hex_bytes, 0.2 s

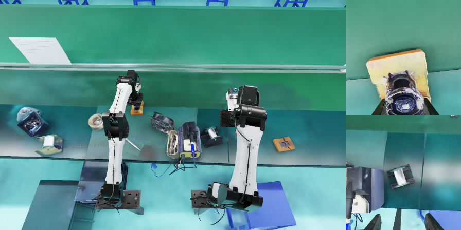R 230 669 401, -1 88 48, 100 1 1, 51. L -229 925 667, 2 99 16, 99 0 -14, 40. Camera 976, 0 85 53, 100 0 0

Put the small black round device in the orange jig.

8008008008008008007917FD7FF80E800800800B28
